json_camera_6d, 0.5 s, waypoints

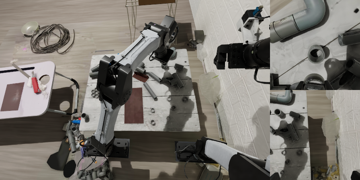R 310 -94 436, 11 -6 99, 99 1 -11, 95. L 143 -159 715, 27 17 95, 81 49 -32, 28. Camera 700, -11 -40 -91
{"right": {"position": [0.310, -0.094, 0.436], "rotation": [0.003, -0.998, -0.063, 0.994, 0.010, -0.113], "gripper": 0.095}, "left": {"position": [0.143, -0.159, 0.715], "rotation": [0.519, -0.855, 0.008, 0.810, 0.489, -0.323], "gripper": 0.028}}

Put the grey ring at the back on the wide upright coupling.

{"right": {"position": [0.310, -0.094, 0.436], "rotation": [0.003, -0.998, -0.063, 0.994, 0.010, -0.113], "gripper": 0.095}, "left": {"position": [0.156, -0.162, 0.732], "rotation": [0.519, -0.855, 0.027, 0.814, 0.484, -0.320], "gripper": 0.025}}
